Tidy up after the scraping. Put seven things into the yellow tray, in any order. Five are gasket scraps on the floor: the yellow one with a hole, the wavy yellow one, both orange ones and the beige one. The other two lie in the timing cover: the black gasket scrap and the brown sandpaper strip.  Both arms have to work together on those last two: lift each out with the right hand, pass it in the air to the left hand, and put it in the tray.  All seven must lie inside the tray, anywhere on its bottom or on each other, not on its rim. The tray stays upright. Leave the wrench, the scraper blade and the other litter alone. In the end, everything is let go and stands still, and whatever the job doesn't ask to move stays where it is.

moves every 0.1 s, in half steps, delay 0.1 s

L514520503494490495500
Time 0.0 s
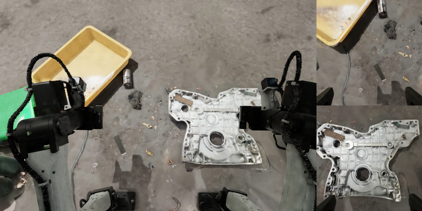C567 R577647303498588547600503500094 L443646302501588547600500499094

L529540509489480489500
L541560514485472487485
L546566518485464485485
L542566524485458485477
L542564526487456485485
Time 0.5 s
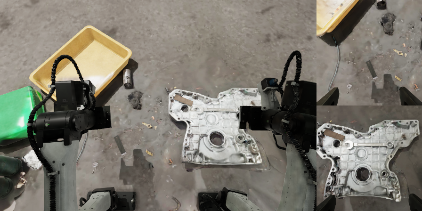C567 R577647303498588547600503500094 L451656302502592538599493510076

L542564526487454487477
L544566524487454487484
L544566524487452489477
L542568524485452491485
L544568524485452491492
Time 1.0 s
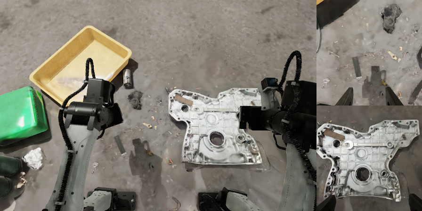C567 R577647303498588547600503500094 L460669306502596527593488534039

L544568522485452493500
L544570518485452493500
L545570516484452494500
L545572516484452494500
L545572516482452496500
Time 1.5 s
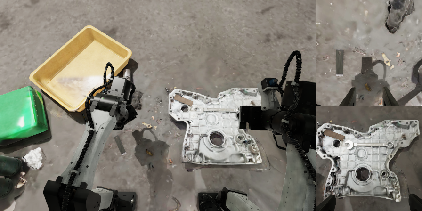C567 R577647303498588547600503500094 L470683310502599516580489559035

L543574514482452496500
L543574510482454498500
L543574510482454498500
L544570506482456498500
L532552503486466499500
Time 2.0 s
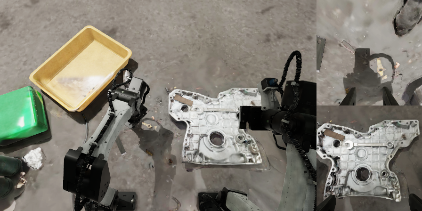C567 R577647303498588547600503500094 L478698314500600506561496579035

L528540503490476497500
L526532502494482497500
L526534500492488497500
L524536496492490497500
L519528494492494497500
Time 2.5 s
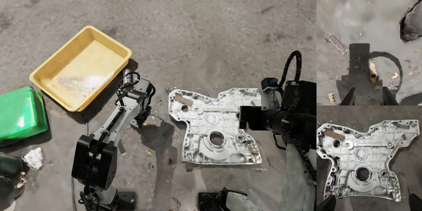C567 R577647303498588547600503500094 L482706316499600503549498587035

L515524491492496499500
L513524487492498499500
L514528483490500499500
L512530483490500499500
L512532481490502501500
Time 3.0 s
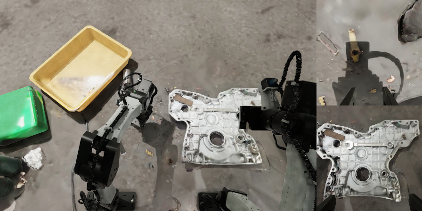C567 R577647303498588547600503500094 L484708318500600504547497588035

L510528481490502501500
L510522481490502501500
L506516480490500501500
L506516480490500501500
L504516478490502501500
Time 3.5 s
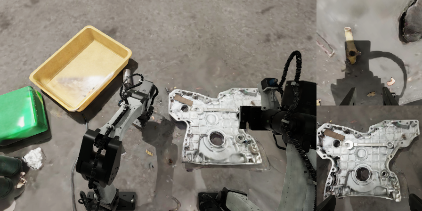C567 R577647303498588547600503500094 L484710318500600504547497588035

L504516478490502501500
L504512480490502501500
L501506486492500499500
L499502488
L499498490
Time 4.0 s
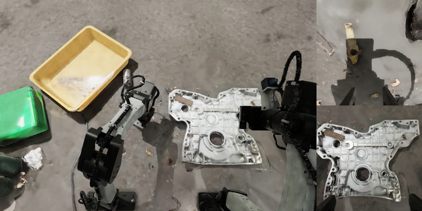C567 R577647303498588547600503500094 L485712317500600501548499588035

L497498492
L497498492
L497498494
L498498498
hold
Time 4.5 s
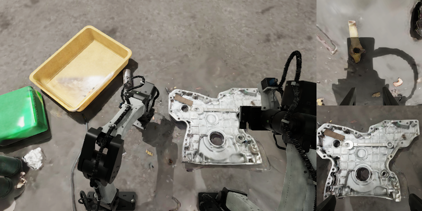C567 R577647303498588547600503500094 L485712316500600499547501588035

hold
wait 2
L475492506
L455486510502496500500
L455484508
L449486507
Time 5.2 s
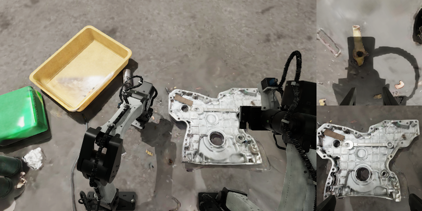C567 R577647303498588547600503500094 L482712316500600498545502589035

L455488506504500500500
L455488504
L459486506
L469482507506502499500
L475482508508504499500
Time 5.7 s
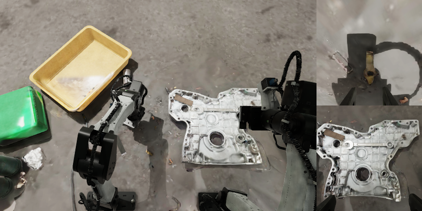C567 R577647303498588547600503500094 L475714316500600496543504590035

L477484508508504499500
L477486508508502499500
L477486510510502499500
L477486512510502499500
L481486514510502499500
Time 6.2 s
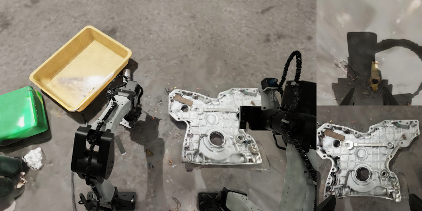C567 R577647303498588547600503500094 L471714316499600494542505591035

L486482517512502499500
L490482517512504499500
L494482516512504499500
L494482516512504499500
L494482516512502499500
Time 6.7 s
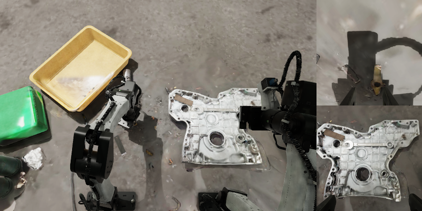C567 R577647303498588547600503500094 L470715316499600494542506591035

L494482516512502499500
L494484516512502499500
L497490514508502499500
L497496508
L500502504
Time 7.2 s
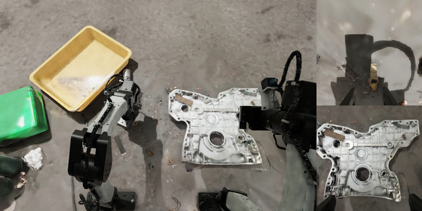C567 R577647303498588547600503500094 L469712317500600498543501590035

hold
hold
hold
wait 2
L495520506
L493540511
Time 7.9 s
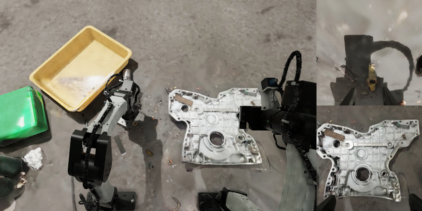C567 R577647303498588547600503500094 L469712318501600499543500590035

L495550512
L497560510
L499556506
L500548504
L500534502
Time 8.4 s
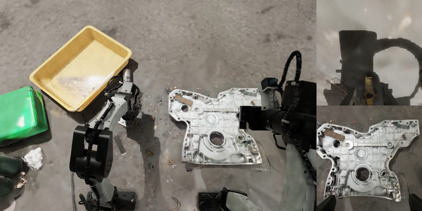C567 R577647303498588547600503500094 L469718319501600500543499590035

L500526500
L498522498496500502466
L498522496494500501466
L499522494494500501487
L499522494494500501500
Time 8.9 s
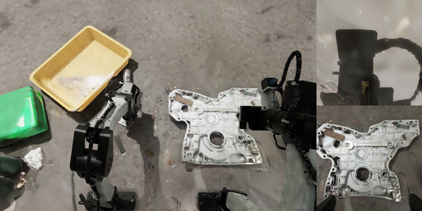C567 R577647303498588547600503500094 L469719320501600502543498590000

L499520494
L499520494
L499472494
L499424494
L499426494
L498438496
L497460486
L497466486
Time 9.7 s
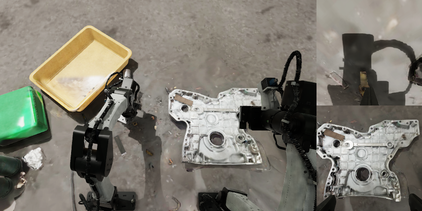C567 R577647303498588547600503500094 L469714321501600500543500590000

L499466494
L498466496
L500468500
L500472502
L500484502
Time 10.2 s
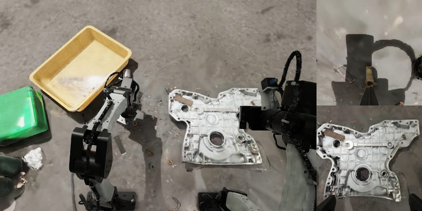C567 R577647303498588547600503500094 L469711319500600498543501590000

hold
hold
hold
L500504502
L500504502
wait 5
L498514496500500500534
L497526490500500500534
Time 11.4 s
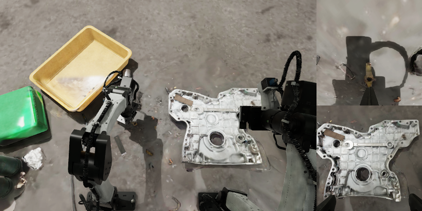C567 R577647303498588547600503500094 L469710319500600499543501590006

L499538494500500500522
L498542500
L501534510
L501536510
L500542504
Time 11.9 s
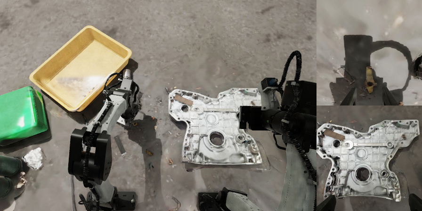C567 R577647303498588547600503500094 L469712319501600500543499590034

L498546500
L498544498
L498542496
L499542494
L499544492
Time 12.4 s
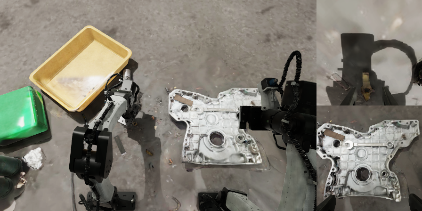C567 R577647303498588547600503500094 L469715320501600501543499590034

L499540494
L499534494
L498528496
L499528494
L497526492
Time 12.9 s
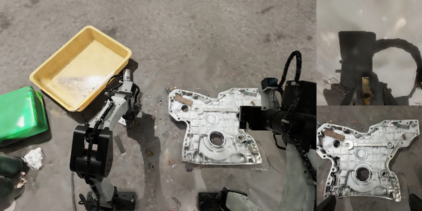C567 R577647303498588547600503500094 L469717320501600501543499590034

L499528492
L499524492
L498514498
L500506500
L500506500
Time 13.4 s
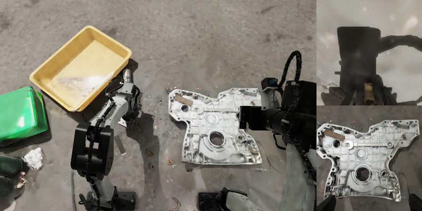C567 R577647303498588547600503500094 L469720319501600499543500590034

L500506500
L500506500
L498506500
L500506500
L500506500
L500506500
L500506500
L500506500
L498510500
L500514500
L500514500
L498514498
L498514498498500500466
L498514498498500500466
L497508494498500502487
L497508490496500502491
L497508490496500502491
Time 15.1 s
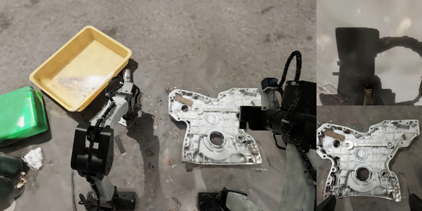C567 R577647303498588547600503500094 L469720320501600501543499590010

L497508490496500502491
L497508490
L497508490
L497508490
L497508490
L497508490
L497508490
L497508490
L497508490
L497508490
L497508490
L497508490
L497508490
L497508490
L490482495498500502491
L484458498502502502491
L475420506506504505491
L471384511510506505491
L466350523516510506491
L460336524518510506491
L448354519513510507491
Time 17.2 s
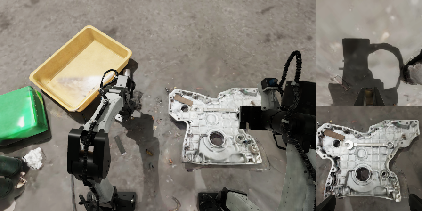C567 R577647303498588547600503500094 L465708325500600506545495589010

L441378512507510509491
L437404510505510509491
L436418514505510509491
L434436520505510509491
L431450526503512508491
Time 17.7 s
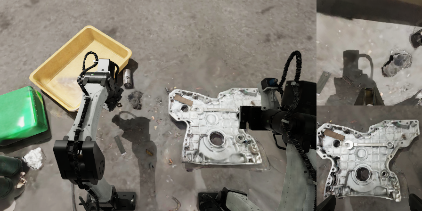C567 R577647303498588547600503500094 L453689332497599515548488587010

L431470532503512508491
L430482534503512506491
L430486538503512506491
L430484542507510507491
L431482546507512507491
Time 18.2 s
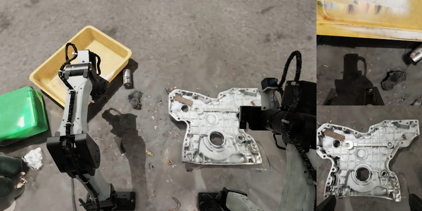C567 R577647303498588547600503500094 L438686340494598519552487584010

L433484546509512507491
L433484550509512507491
L433486548509512507491
L433490550511510507491
L435494546510510505491
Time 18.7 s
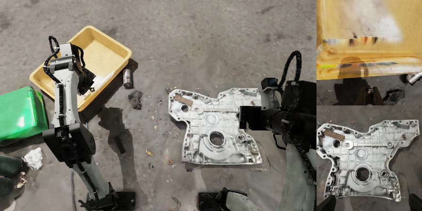C567 R577647303498588547600503500094 L422686349491597524556485582010

L437502546510510505491
L439508548510512505491
L454528540508512503491
L465542535508512503491
L479556532508510501491
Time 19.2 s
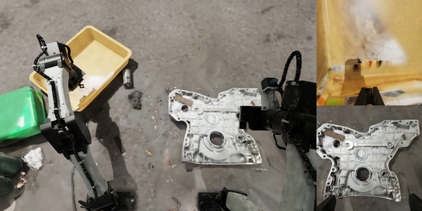C567 R577647303498588547600503500094 L409691355488596525559487580010

L489562531510510501491
L495550530510508499491
L495540532510506499491
L493528533512504499491
L493528529510504499491
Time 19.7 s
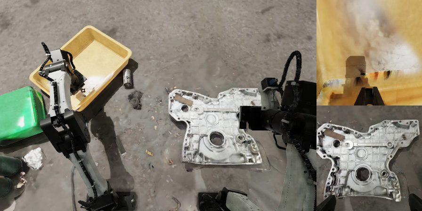C567 R577647303498588547600503500094 L407702356488596524562488578010

L496532524506504497491
L498524522506502497491
L500518520506502497491
L500512518508502497491
L500514518508502497491
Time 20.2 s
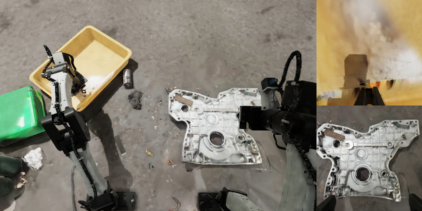C567 R577647303498588547600503500094 L405708358488596524562488577010

L500518516506502497491
L500516518506502497491
L500514518506502497491
L502510516506502497523
L502504516506502497523
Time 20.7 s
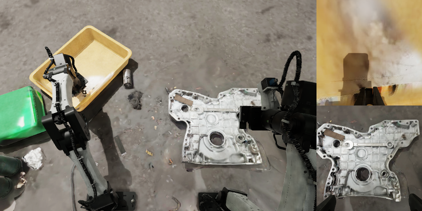C567 R577647303498588547600503500094 L405711358488596524562488577012

L503500514506502497518
L503500514506502497500
L503500514506502497500
L503500514506502497500
L503498512506502497500
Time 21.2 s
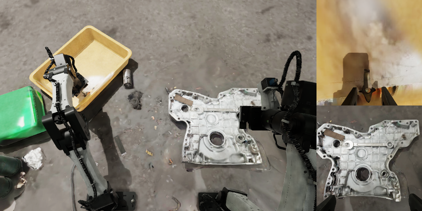C567 R577647303498588547600503500094 L405712359488596525563488577032

L501498510
L501496508
L500496504
hold
hold
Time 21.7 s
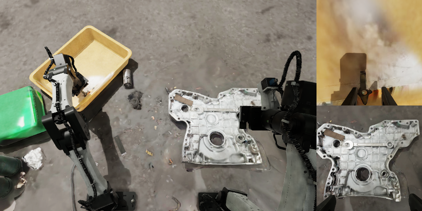C567 R577647303498588547600503500094 L405712360490596527563485576032

hold
L500472500
L500446500
L507410495
L514388483
L534400457488498497500
L550412438484498494500
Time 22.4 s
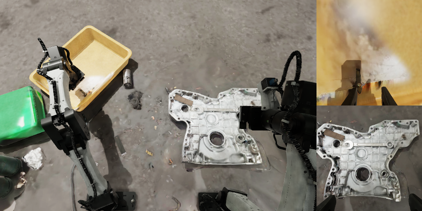C567 R577647303498588547600503500094 L404699363488594532563482575032

L566440420481496492500
L578436415484496494500
L586432416490496497500
L584434422494494499500
L579448425496494500500
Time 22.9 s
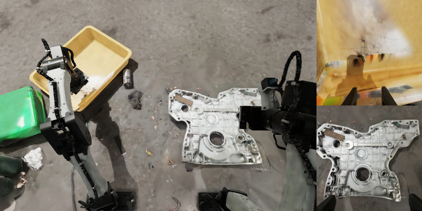C567 R577647303498588547600503500094 L415693351493597522563487577032

L573460427496492500500
L569466430498492502500
L566464436500492502500
L566464440502492504500
L564466440502490504500
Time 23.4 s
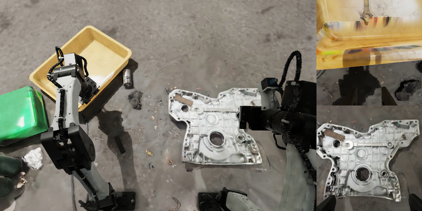C567 R577647303498588547600503500094 L429692338497599515561490578032

L564472436502490504500
L561476433500490504500
L559478433500490504500
L559480433499490506500
L559484433499490506500
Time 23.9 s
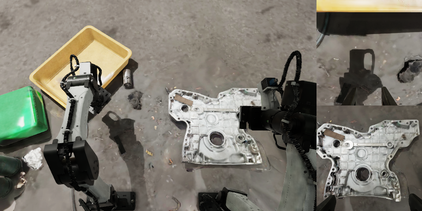C567 R577647303498588546600503500094 L443692327499599512560491580032

L559486431499490506500
L557488431497490506500
L555492431498490504500
L555494431498490504500
L553498429498488504500
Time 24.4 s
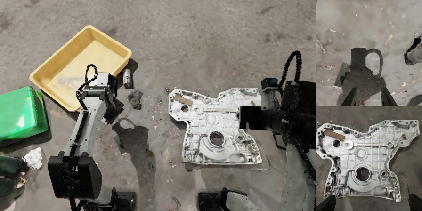C567 R577647303498588546600503500094 L456693315500600507559494581032

L555498429498488504500
L555500429498488504500
L553500431498488504500
L553502429498488504500
L551502429498488502500
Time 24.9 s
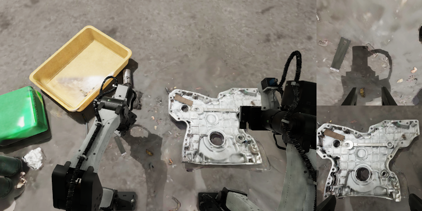C567 R577647303498588546600503500094 L469697304500600504558497582032

L553504429498488502500
L551508431498488502500
L553512431496488500500
L551518431496486500500
L546520436498486500500
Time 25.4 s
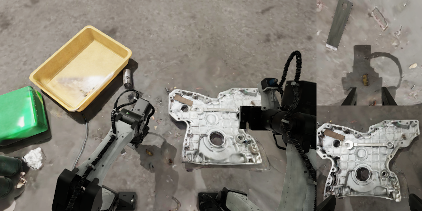C567 R577647303498588546600503500094 L481701292499600500557500582032

L531512451500488500500
L522514462502488498500
L515514469504490498500
L515516467502492500500
L515512469
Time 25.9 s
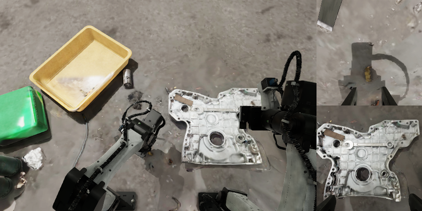C567 R577647303498588546600503500094 L488707286500600499554501584032

L510504477
L502508478
L498510478
L496512476
L498512476
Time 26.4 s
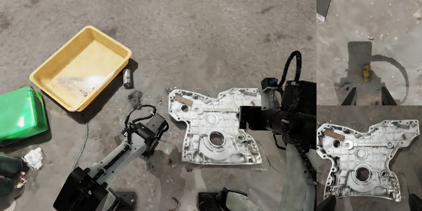C567 R577647303498588546600503500094 L490710284501600500553499585032

L498514478
L496512478
L494508479
L492504479
L492504479496500504500
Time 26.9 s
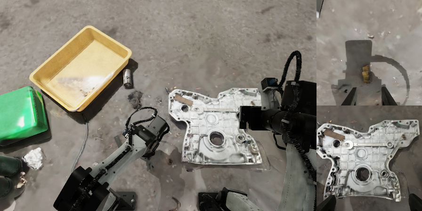C567 R577647303498589546600503500094 L491711284502600502552498585032

L490504477495500506500
L490504477495500506500
L492500481495498506500
L491496487
L491496489
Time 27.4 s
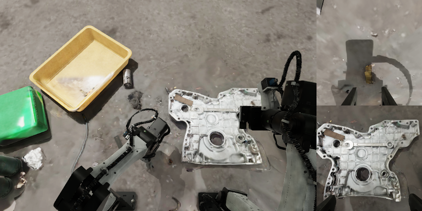C567 R577647303498589546600503500094 L492712283501600501552499585032

L491496489
L495496491
L496496496
L496496498
L498496500
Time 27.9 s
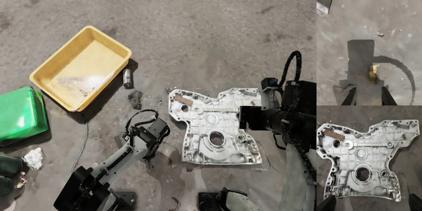C567 R577647303498589546600503500094 L491712281500600499552501586032

hold
hold
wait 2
L504514504
L505526509
L507530511
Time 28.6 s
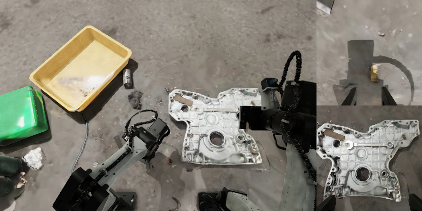C567 R577647303498589546600503500094 L490712281500600499552501586032

L511532515
L512532517
L514532517
L512528517
L513528515
